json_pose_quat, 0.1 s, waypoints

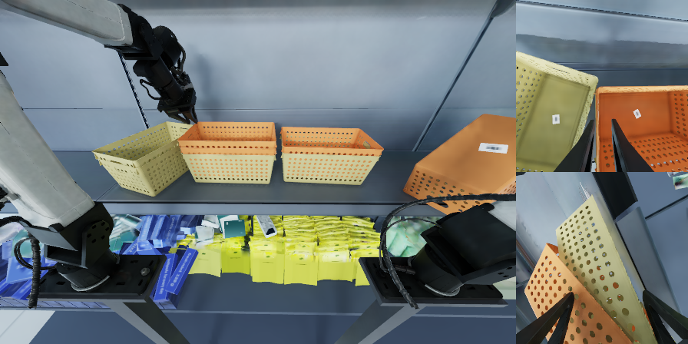R 156 -616 52, 96 -26 -6, 6 43 -90, 93. L 396 230 181, 50 -15 -85, -4 -99 15, 22. Camera -156 2 351, 83 2 -56, 1 -100 -1
{"right": {"position": [0.156, -0.616, 0.052], "rotation": [0.525, -0.306, 0.662, -0.439], "gripper": 0.093}, "left": {"position": [0.396, 0.230, 0.181], "rotation": [0.079, 0.963, 0.001, 0.258], "gripper": 0.022}}

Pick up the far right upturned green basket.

{"right": {"position": [0.166, -0.607, 0.084], "rotation": [0.463, -0.372, 0.625, -0.506], "gripper": 0.084}, "left": {"position": [0.375, 0.236, 0.200], "rotation": [0.082, 0.967, 0.002, 0.240], "gripper": 0.023}}
